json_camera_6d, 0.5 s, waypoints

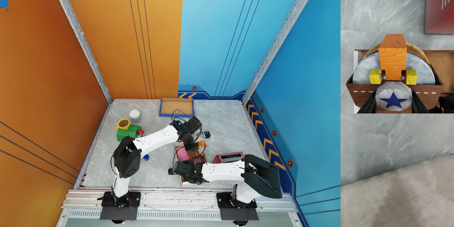R 96 315 848, -9 9 99, -11 -99 8, 0. L 135 184 811, 41 49 77, 18 78 -60, 42. Camera 882, 0 -64 -77
{"right": {"position": [0.096, 0.315, 0.848], "rotation": [-0.990, 0.103, -0.096, -0.111, -0.990, 0.082], "gripper": 0.000}, "left": {"position": [0.135, 0.184, 0.811], "rotation": [0.892, -0.384, -0.237, 0.178, 0.782, -0.597], "gripper": 0.042}}

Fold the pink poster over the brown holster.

{"right": {"position": [0.099, 0.319, 0.849], "rotation": [-0.989, 0.116, -0.095, -0.125, -0.987, 0.102], "gripper": 0.000}, "left": {"position": [0.097, 0.202, 0.822], "rotation": [0.942, -0.307, -0.133, 0.169, 0.780, -0.603], "gripper": 0.000}}
